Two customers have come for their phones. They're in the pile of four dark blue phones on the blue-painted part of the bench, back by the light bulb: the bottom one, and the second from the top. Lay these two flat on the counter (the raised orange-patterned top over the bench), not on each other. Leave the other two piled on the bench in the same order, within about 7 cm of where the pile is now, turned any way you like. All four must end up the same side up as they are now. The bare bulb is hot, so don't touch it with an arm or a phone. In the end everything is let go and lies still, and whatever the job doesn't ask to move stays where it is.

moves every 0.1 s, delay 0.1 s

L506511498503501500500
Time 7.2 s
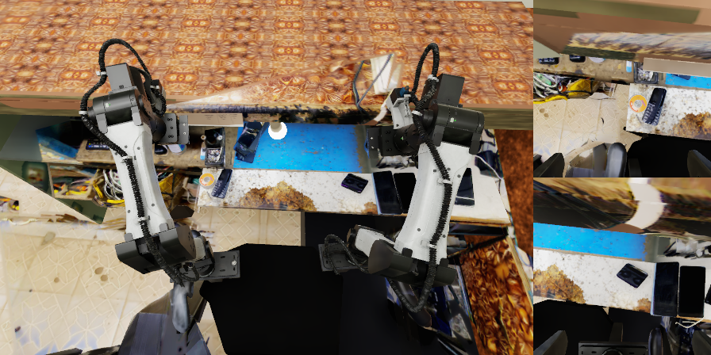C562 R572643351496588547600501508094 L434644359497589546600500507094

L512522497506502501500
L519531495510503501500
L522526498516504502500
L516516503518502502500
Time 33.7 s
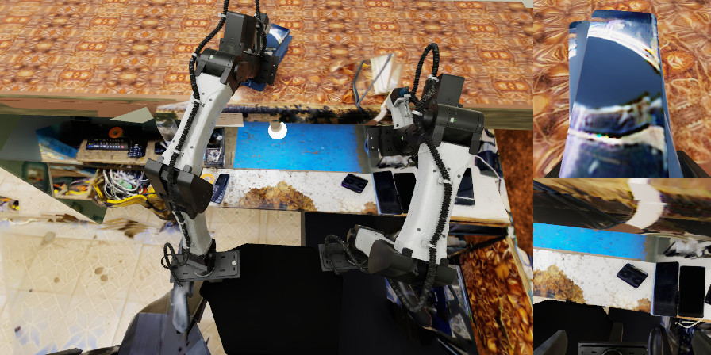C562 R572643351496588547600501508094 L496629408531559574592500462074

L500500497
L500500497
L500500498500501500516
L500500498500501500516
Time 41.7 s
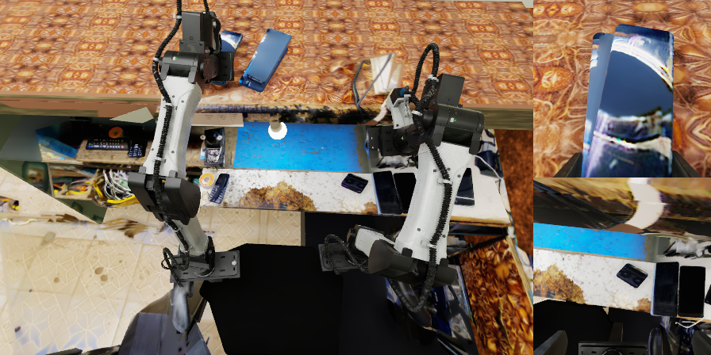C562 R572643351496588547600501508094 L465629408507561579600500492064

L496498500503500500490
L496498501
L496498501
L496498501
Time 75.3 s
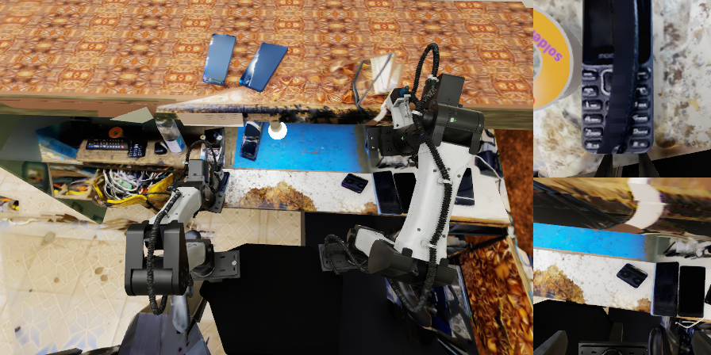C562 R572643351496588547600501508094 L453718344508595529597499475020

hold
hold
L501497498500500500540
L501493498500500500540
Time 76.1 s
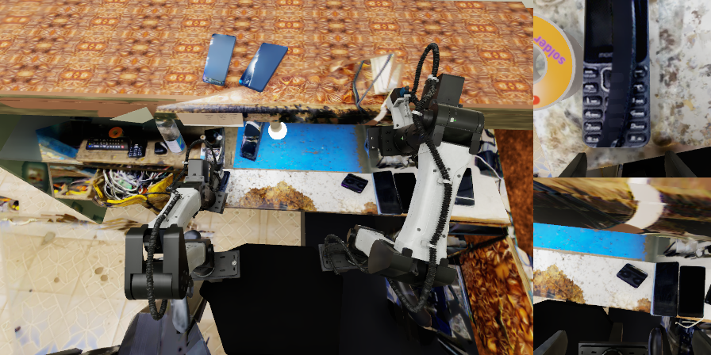C562 R572643351496588547600501508094 L453716344509595530597499475059

L500454498502499500500
L500454495501498500500
L500459491
L500463490498498499500
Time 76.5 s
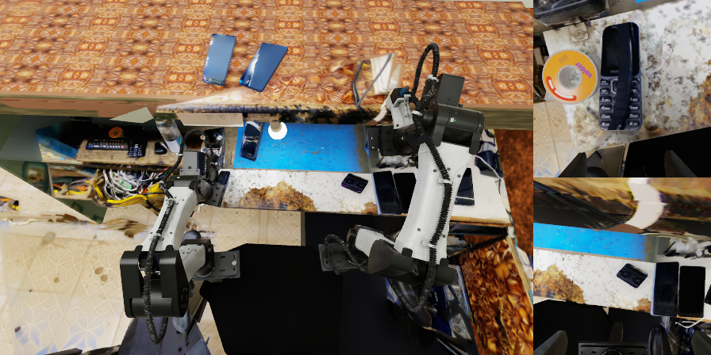C562 R572643351496588547600501508094 L453703346509593536597500475059

L500472490498498499500
L500477490
L500485491
L500488493
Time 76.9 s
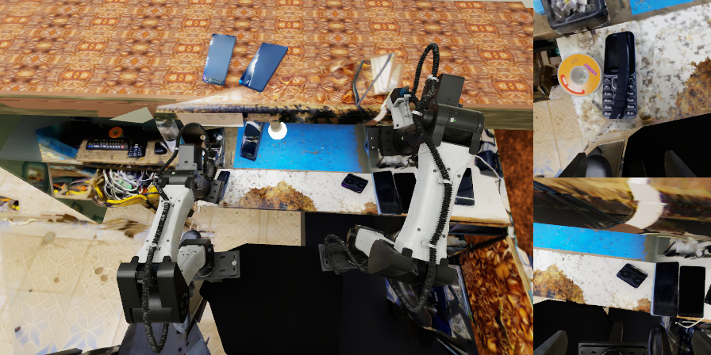C562 R572643351496588547600501508094 L454697345509593535597500474059

L499490495
L499489497
L499489498
L499489499
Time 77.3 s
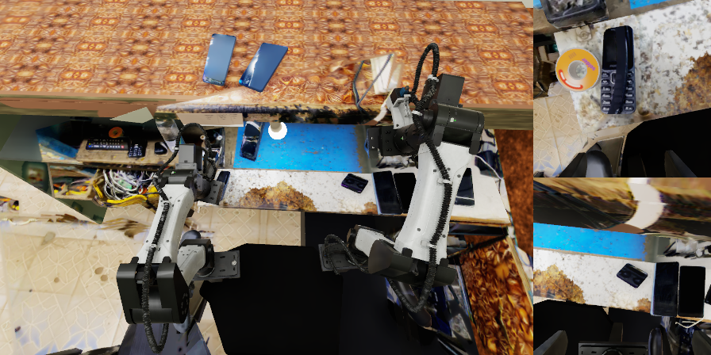C562 R572643351496588547600501508094 L454696344509594534597499474059

L499491499
L499495498
L500499498
hold
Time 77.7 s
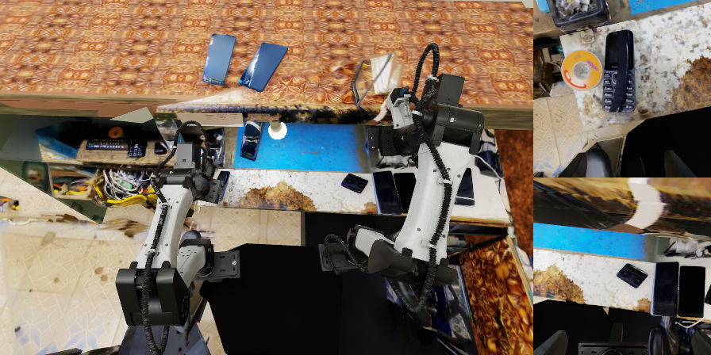C562 R572643351496588547600501508094 L453694343509593535597499476059

hold
hold
hold
hold
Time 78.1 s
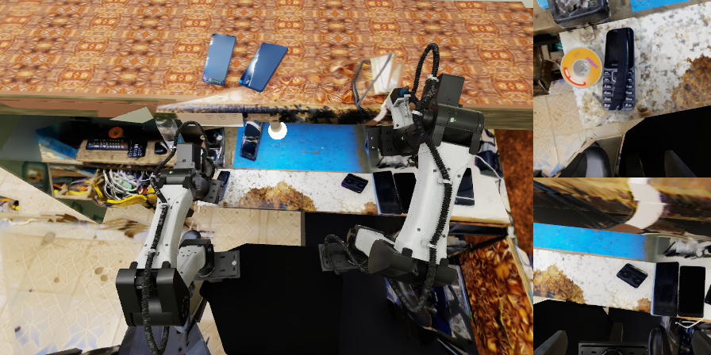C562 R572643351496588547600501508094 L453694343509594534597499477059

hold
hold
hold
hold
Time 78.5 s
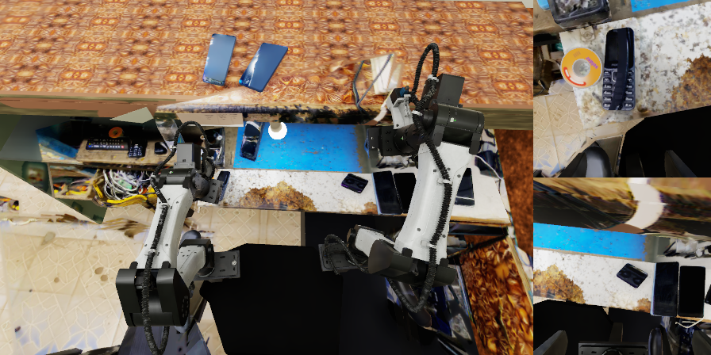C562 R572643351496588547600501508094 L453694343509594534597499477059

hold
hold
hold
hold
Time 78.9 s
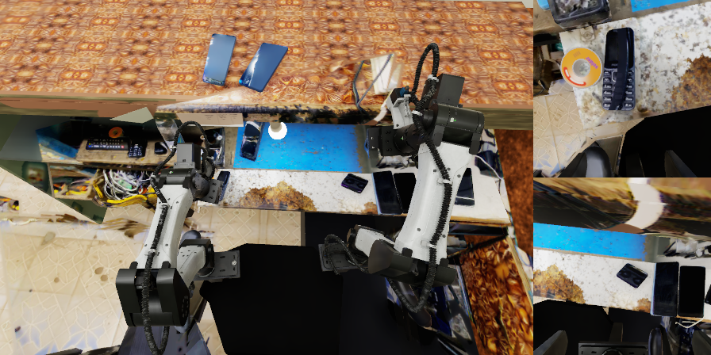C562 R572643351496588547600501508094 L453694343509594534597499477059

hold
hold
hold
hold
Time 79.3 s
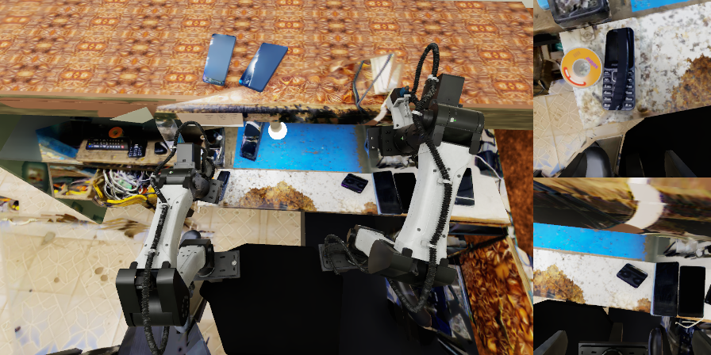C562 R572643351496588547600501508094 L453694343509594534597499477059

done
